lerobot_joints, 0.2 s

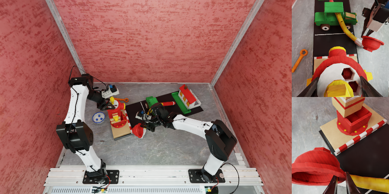R joints 45 101 66 -12 -26 -21, 274 70 110, 13 73 -67, 97 -22 -6, 13. L joints 9 103 108 -91 40 80, 345 246 248, 14 -63 -76, -96 -28 5, 65. Camera -119 58 886, 63 -1 -78, -1 -100 1
{"right_j1.pos": 44.8, "right_j2.pos": 101.4, "right_j3.pos": 66.1, "right_j4.pos": -12.5, "right_j5.pos": -25.8, "right_j6.pos": -21.1, "right_grip.pos": 14, "left_j1.pos": 9.0, "left_j2.pos": 103.0, "left_j3.pos": 108.4, "left_j4.pos": -91.5, "left_j5.pos": 40.3, "left_j6.pos": 80.1, "left_grip.pos": 69}

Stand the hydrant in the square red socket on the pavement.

{"right_j1.pos": 44.5, "right_j2.pos": 102.4, "right_j3.pos": 68.0, "right_j4.pos": -7.4, "right_j5.pos": -28.8, "right_j6.pos": -22.7, "right_grip.pos": 0, "left_j1.pos": 8.9, "left_j2.pos": 103.0, "left_j3.pos": 110.5, "left_j4.pos": -90.6, "left_j5.pos": 44.4, "left_j6.pos": 80.8, "left_grip.pos": 25}
